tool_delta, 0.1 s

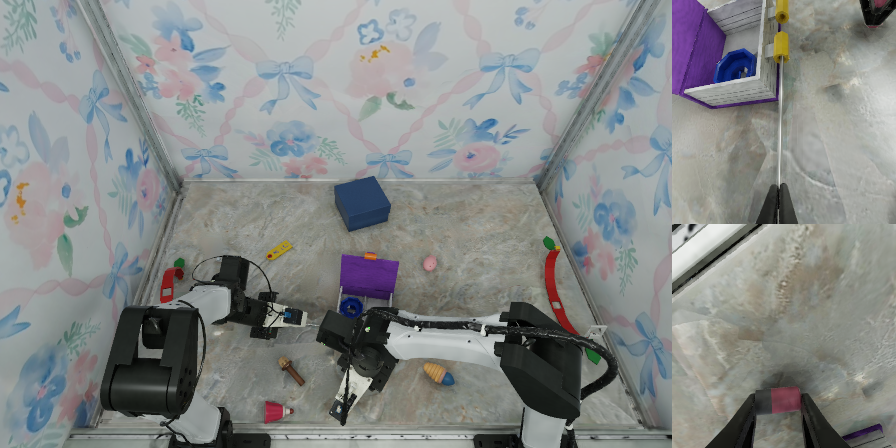R 53 855 262, -6 100 3, -84 -7 53, 32. L -98 841 378, 73 68 11, -15 31 -94, 3. Camera 881, 0 78 62, 100 0 0

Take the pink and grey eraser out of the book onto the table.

R500498507502500500495 L500500500500500500497
